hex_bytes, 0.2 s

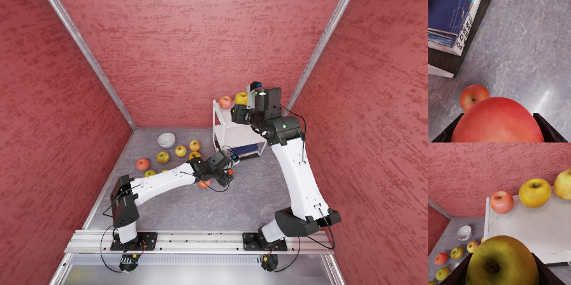R 109 353 461, -28 43 86, 95 25 18, 63. L 70 640 324, 48 81 35, 57 1 -82, 72. Camera 799, 1 77 64, 100 -1 0

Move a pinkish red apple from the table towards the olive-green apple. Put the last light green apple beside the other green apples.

800800800800800800C3276F6C27AB8627EC772A6A
